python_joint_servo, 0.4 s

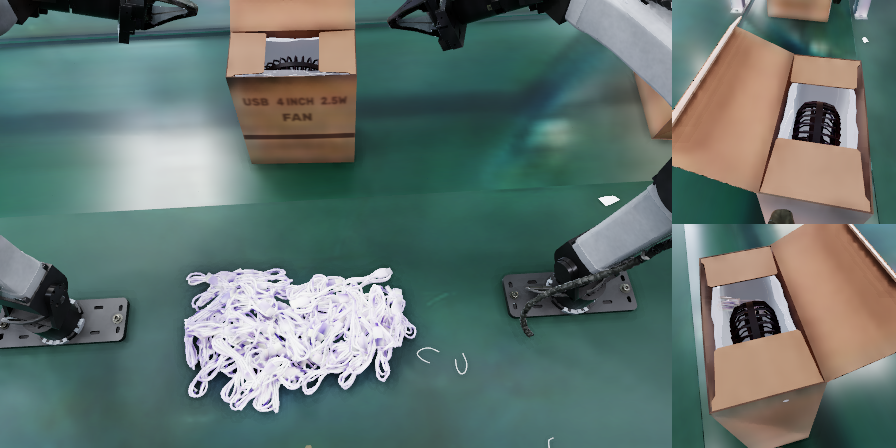R joints 25 85 82 -40 -41 -30, 311 -135 292, 23 82 -52, 96 -28 -1, 0. L joints -17 93 88 -40 56 40, 343 147 302, 14 -91 -40, -99 -14 -2, 0. Camera -235 -30 809, 43 -1 -90, -6 -100 -2
right.servo_j([0.432, 1.488, 1.429, -0.691, -0.708, -0.527])
right.gripper.move(0.000)
left.servo_j([-0.302, 1.618, 1.532, -0.691, 0.969, 0.703])
left.gripper.move(0.000)

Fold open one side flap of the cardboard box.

right.servo_j([0.432, 1.487, 1.426, -0.682, -0.710, -0.524])
left.servo_j([-0.290, 1.550, 1.513, -0.854, 0.859, 0.737])
